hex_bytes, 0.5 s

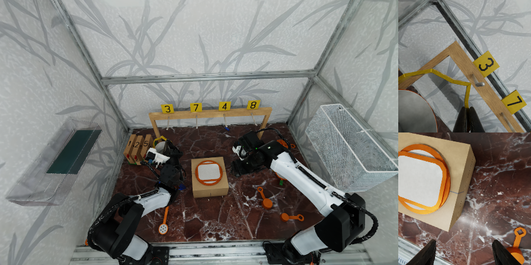R 159 691 354, -29 94 17, 92 22 32, 63. L -164 602 460, -29 -19 94, 58 -81 1, 5. Camera 869, -2 76 65, 100 3 0

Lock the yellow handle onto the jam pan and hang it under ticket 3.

8008008008008008004BF7738868177BB7ED7DEFFF
